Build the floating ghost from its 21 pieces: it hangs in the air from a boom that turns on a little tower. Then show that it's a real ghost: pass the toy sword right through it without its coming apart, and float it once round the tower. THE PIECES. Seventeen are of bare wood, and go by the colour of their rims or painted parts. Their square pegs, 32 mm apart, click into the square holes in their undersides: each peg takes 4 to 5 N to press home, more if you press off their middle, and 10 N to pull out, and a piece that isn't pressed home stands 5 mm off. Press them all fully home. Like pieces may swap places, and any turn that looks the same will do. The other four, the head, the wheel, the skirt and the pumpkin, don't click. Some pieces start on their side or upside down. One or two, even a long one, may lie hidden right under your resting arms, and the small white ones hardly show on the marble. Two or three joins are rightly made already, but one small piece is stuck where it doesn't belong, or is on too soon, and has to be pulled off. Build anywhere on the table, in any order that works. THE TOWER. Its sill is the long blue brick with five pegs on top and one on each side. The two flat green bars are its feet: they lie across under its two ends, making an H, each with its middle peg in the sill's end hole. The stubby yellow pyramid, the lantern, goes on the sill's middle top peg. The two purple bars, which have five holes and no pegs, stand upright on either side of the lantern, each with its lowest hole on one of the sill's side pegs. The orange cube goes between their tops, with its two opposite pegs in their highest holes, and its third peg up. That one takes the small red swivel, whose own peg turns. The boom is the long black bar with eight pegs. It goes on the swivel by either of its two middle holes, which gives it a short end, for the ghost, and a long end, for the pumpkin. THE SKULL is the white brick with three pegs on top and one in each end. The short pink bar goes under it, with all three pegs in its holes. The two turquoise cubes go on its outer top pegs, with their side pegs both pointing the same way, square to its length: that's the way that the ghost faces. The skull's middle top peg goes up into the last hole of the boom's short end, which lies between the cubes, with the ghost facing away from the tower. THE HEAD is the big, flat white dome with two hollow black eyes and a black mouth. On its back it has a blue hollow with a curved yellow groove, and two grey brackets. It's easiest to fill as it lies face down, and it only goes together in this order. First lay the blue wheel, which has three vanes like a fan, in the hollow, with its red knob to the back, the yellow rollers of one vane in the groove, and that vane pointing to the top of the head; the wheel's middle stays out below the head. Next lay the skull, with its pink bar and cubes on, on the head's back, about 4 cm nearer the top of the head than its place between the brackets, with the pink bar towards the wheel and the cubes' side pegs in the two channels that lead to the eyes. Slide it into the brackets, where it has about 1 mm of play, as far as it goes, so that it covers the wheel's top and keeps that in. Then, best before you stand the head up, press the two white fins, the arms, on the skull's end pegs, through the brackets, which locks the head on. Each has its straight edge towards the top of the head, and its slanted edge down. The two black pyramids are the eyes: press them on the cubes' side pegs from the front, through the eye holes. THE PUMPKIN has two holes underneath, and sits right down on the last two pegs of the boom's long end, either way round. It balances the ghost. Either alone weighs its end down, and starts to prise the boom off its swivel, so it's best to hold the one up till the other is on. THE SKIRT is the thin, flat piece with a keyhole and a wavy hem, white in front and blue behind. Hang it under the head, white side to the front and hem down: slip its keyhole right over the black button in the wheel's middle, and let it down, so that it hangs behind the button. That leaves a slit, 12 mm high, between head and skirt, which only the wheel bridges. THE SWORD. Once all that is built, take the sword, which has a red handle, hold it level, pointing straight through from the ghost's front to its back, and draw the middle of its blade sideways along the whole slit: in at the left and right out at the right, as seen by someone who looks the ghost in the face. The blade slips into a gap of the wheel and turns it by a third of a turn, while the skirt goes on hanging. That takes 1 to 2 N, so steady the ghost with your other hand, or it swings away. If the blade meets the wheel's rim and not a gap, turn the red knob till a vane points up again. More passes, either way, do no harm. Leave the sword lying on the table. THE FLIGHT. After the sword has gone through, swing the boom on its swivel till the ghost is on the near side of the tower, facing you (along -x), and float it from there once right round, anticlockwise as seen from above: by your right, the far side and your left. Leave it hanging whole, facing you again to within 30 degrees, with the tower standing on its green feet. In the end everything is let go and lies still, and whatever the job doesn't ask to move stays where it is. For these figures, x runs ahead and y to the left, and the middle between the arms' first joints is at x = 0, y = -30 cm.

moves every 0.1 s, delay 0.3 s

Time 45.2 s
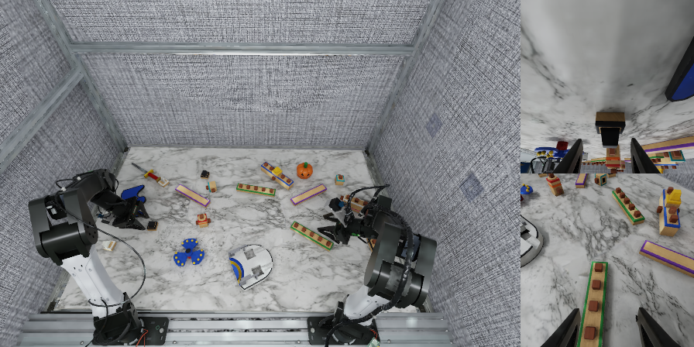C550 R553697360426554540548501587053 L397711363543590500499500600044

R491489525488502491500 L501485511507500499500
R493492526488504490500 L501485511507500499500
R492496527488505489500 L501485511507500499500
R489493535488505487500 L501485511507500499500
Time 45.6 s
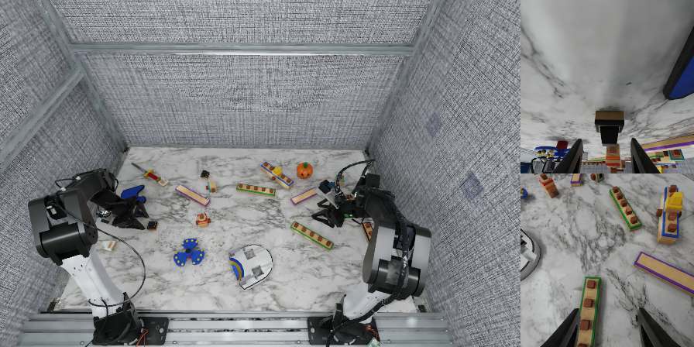C550 R548692368430563533547507588053 L397711363543590501499500600044

R490493528492504489500 L501486510507500499500
R492496528493505488500 L501488507506500499500
R492501529492507487500 L501493504504501499500
R490502538493507486500 L500497503
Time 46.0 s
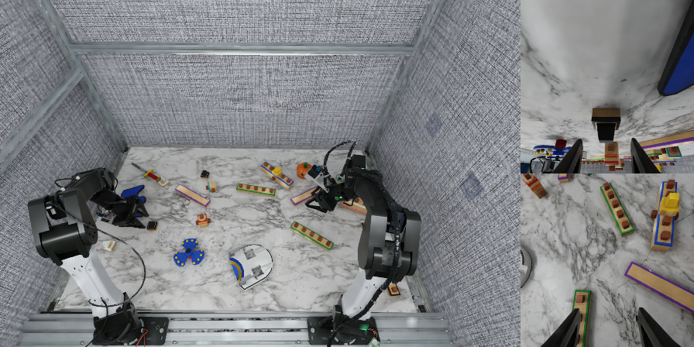C550 R543689378436572526549512586053 L397709365544590503499498600044

R492501530495506488500 L499498503
R493504529497507488500 L499498503
R493507531498508488500 L499499502
R491509540499509487500 L500499502
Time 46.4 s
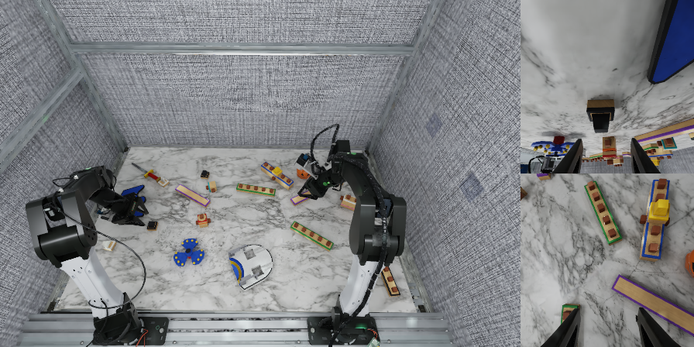C550 R538690389444580523553513584053 L397707365544589505499495600044

R493506532500507489500
R493508530501507490500
R496508528502508490500
R495509531503508491500
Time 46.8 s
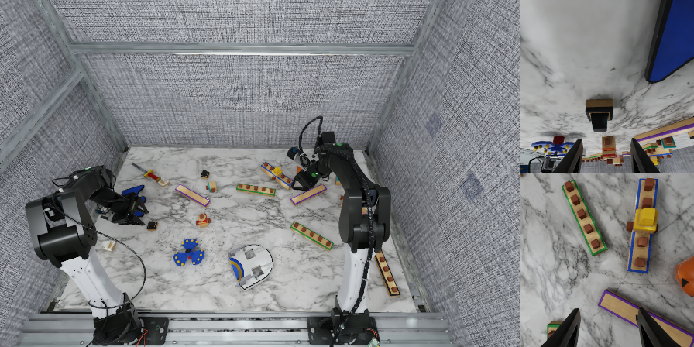C550 R533693398453585523558510581053 L397707366544589506499494600044

R496508527503507492500
R497506524504505493500
R499503522505505494500
R500501521506504495500
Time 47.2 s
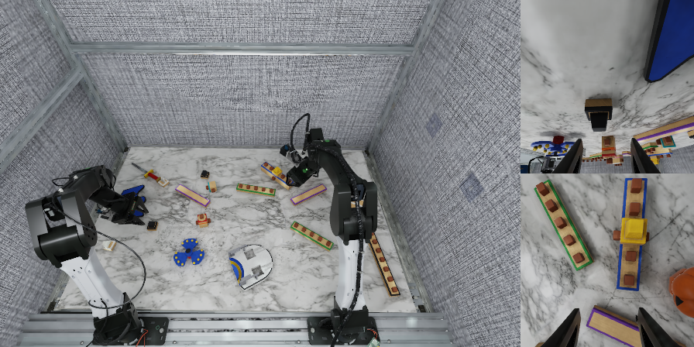C550 R530698405461589523563508577053 L397707366545589506500494600044

R499500520506503496500
R498499520506503496500
R498497520507502496500
R498497519507502497500
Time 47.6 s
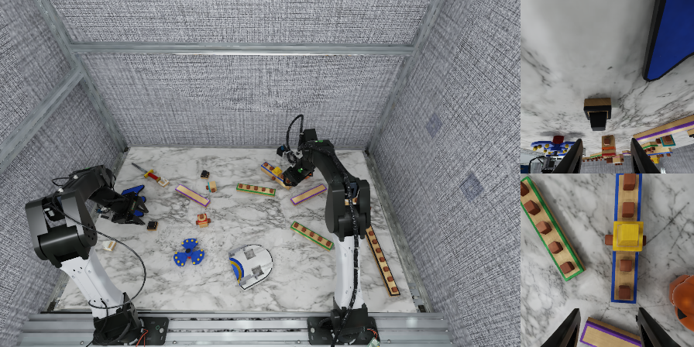C550 R529702408465591523566506575053 L397707366545589506500493600044

R498498518507502497500
R499497518507502497500
R500495516507502497500
R500493515506501498500
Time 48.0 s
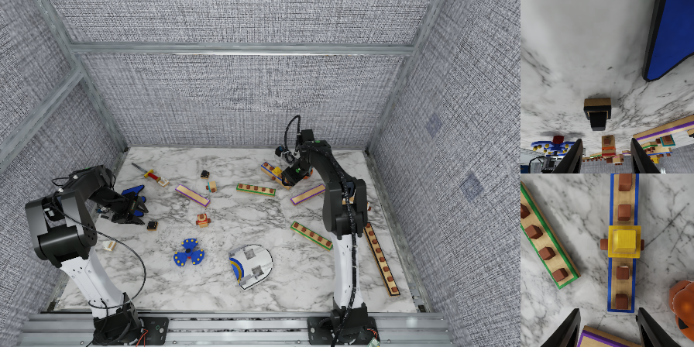C550 R528704410467591524567505574053 L397707366545589506500493600044

R500491514506501498500
R500491514506501498500
R500492512506501498500
R500493511506500498500
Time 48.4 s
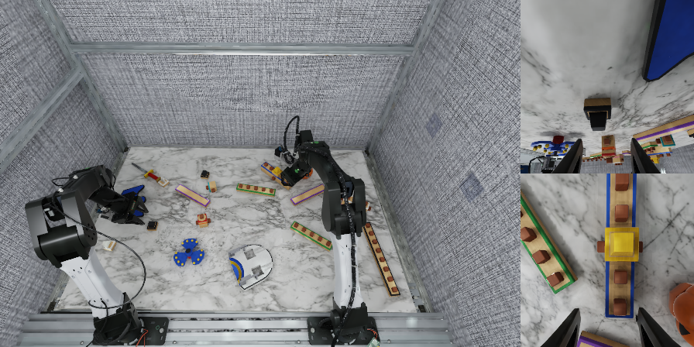C550 R528705411468591525568504573053 L397707366545589506500493600044

R500493511506500498500
R500493511505500498500
R500493511505500498500
R500493511505500498500
R500493510505500498500
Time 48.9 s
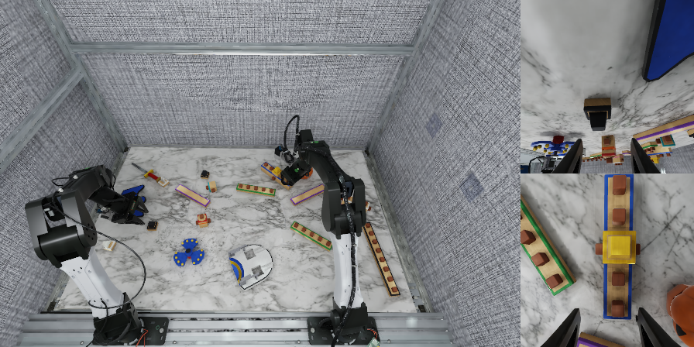C550 R528705412468591526568503573053 L397707366545589506500493600044

R501493510505500498500
R501493510505500498500
R500493510505500498500
R500493510505500498500
R500493510505500498500
R501493510505500498500
R501493510505500498500
R500493510505500498500
R500493509505500498500
R500493509505500498500
R500493509505500498500
R500493509504500499500
R500493509504500499500
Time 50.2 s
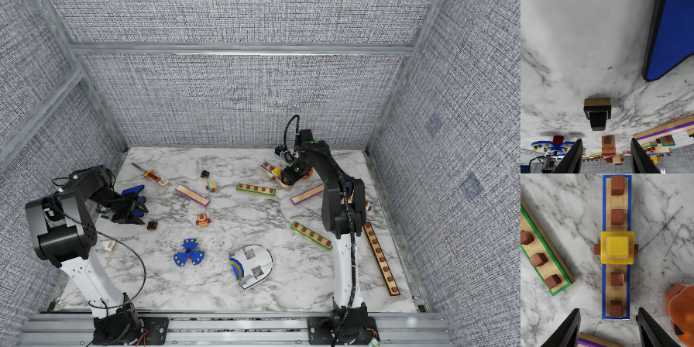C550 R528705412468591526568503573053 L397707366545589506500493600044

R500494509504500499500
R500495507504500499500
R500496507504500499500
R500496507504500499500
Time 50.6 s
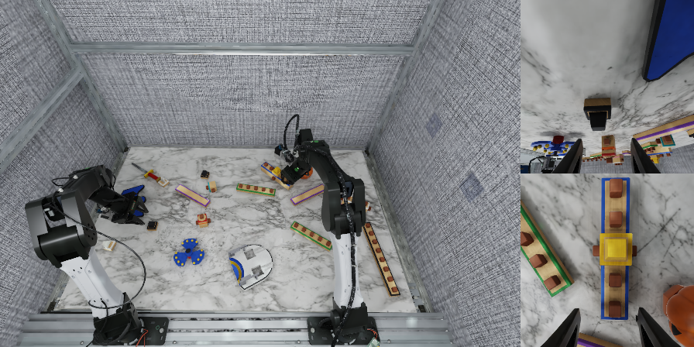C550 R528704412468591527568502573053 L397707366545589506500493600044

R499501508503500499500
R497507509503500498500
R495514511503501498500
R494517513503501498500
R494516513503501499500
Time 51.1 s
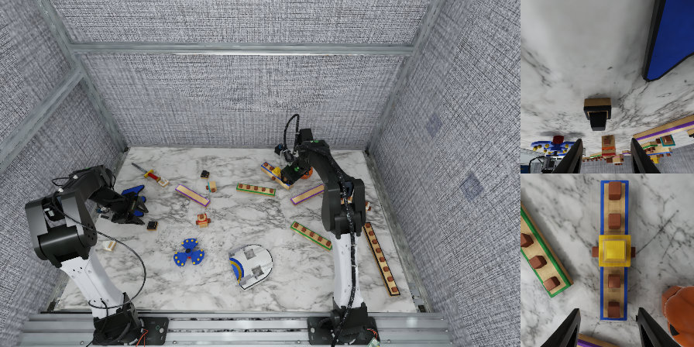C550 R528705413468591527568502573053 L397707366545589506500493600044

R496513512503501499500
R497509512503501499500
R498506512504501499500
R497505512504501499500
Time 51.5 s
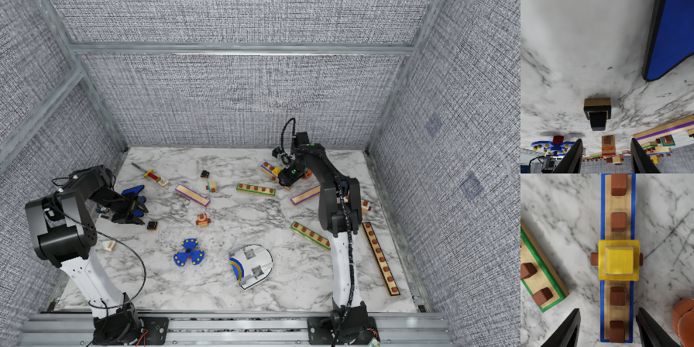C550 R526710414469591526568502573053 L397707366545589506500493600044

R497502512504501499500
R497502512504501499500
R497502512504501499500
R497499512505500499500
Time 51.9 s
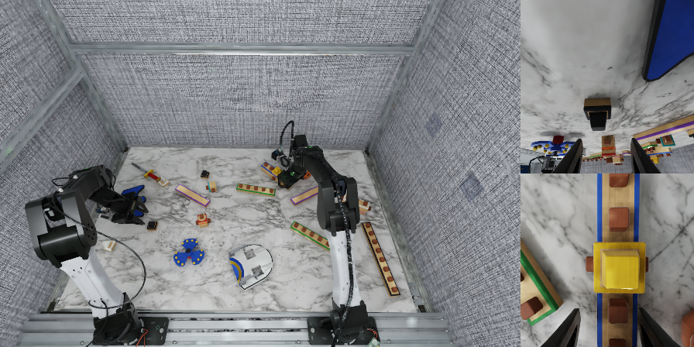C550 R525714415469592526568503573053 L397707366545589506500493600044

R498496511505500499500
R499494511505500499500
R499494510505500499500
R499494510505500499500
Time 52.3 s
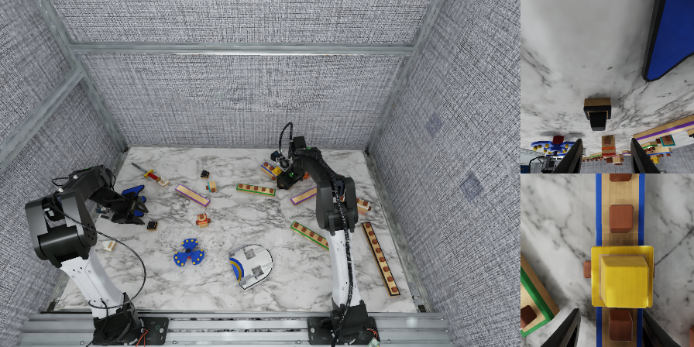C550 R525716415469592525569503573053 L397707366545589506500493600044

R500494510505500499500
R500494510505500499500
R499495509504500499500
R500495509504500499500
R500495509504500499500
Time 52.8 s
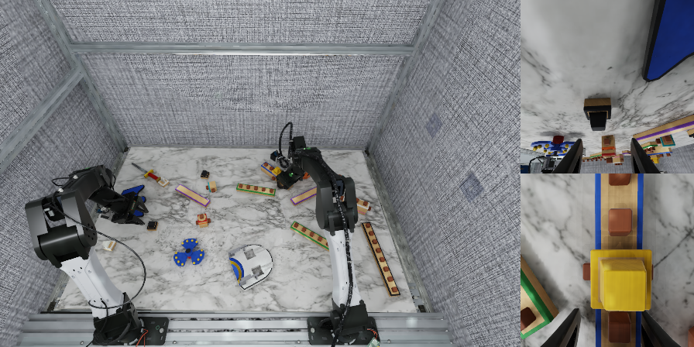C550 R525716416469591526568503573053 L397707366545589506500493600044

R500495509504500499500
R500495508504500499500
R500495508504500499500
R500495508504500499500
R500496507503500499500
R500496507503500499500
R500496507503500499500
R500497505503500499500
R500498505
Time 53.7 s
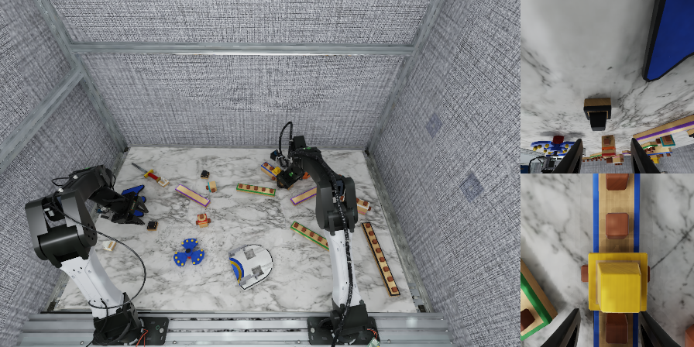C550 R525716416469591527569502573053 L397707366545589506500493600044

R500498505
R500498504
R500498504
R500498504
R500498504
R500498504
R500498504
R500498504502500499460
R500498503502500499460
R500498503501500499467
R499498502501500499470
